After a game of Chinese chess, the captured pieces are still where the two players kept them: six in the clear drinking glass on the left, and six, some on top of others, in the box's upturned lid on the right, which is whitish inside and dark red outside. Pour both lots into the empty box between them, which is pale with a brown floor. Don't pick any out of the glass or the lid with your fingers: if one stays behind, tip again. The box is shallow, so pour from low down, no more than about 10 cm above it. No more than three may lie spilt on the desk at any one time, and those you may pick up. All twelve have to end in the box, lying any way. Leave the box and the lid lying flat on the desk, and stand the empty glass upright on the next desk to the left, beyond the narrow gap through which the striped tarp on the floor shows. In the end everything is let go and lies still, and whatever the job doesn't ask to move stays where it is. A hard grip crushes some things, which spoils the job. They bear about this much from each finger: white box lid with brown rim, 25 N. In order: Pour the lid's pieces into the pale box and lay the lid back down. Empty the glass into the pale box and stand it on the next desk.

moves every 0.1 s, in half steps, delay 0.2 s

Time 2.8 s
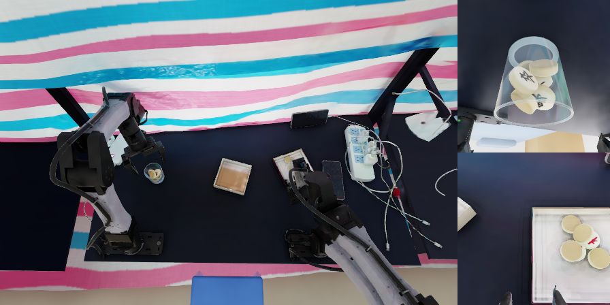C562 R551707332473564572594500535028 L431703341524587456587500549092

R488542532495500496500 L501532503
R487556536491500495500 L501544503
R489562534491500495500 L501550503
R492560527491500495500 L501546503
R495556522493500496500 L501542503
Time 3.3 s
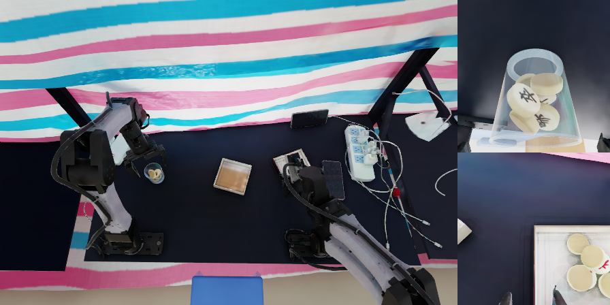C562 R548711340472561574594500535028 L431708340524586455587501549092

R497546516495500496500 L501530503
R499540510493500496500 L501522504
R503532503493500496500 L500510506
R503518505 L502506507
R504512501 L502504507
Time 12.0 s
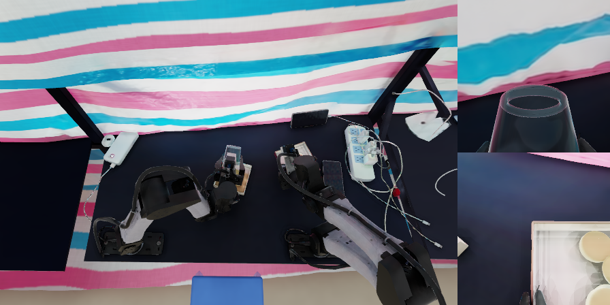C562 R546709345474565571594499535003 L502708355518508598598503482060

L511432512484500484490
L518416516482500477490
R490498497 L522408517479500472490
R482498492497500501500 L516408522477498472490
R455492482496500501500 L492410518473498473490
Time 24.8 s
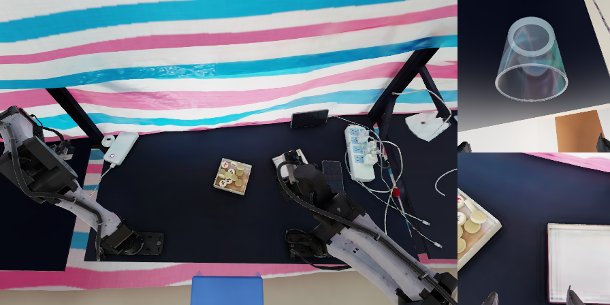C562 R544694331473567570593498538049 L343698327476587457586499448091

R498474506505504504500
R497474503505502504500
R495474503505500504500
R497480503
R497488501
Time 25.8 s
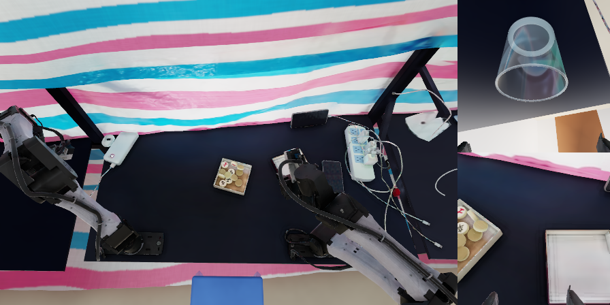C562 R544691331474564572594499535049 L343698327476587457586499448091

hold
hold
hold
hold
hold
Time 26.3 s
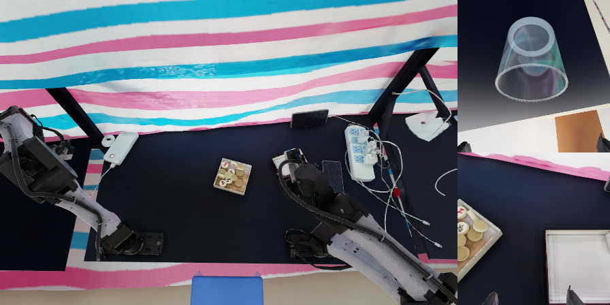C562 R544691331474564572594499535049 L343698327476587457586499448091

hold
hold
hold
hold
hold
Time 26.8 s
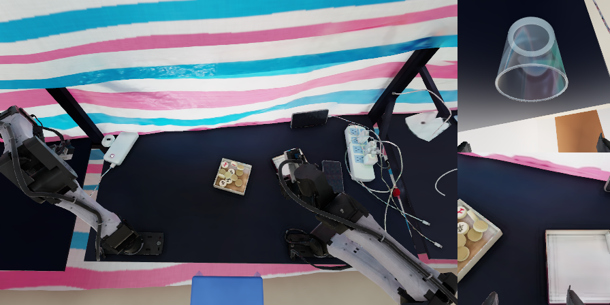C562 R544691331474564572594499535049 L343698327476587457586499448091

done
